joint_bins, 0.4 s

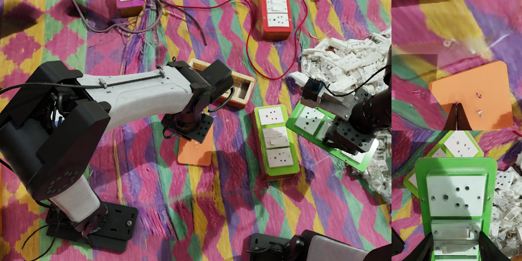R joints -9 84 70 -74 -8 -76, 255 -245 147, 6 14 -99, 92 -39 0, 56. L joints -37 102 59 -49 0 -21, 234 58 21, -2 2 -100, -27 -96 -2, 3. Camera 12 -6 704, 32 6 -94, 19 -98 0

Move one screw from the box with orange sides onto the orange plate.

128 128 128 128 128 128 133 128 128 128 128 128 128 5
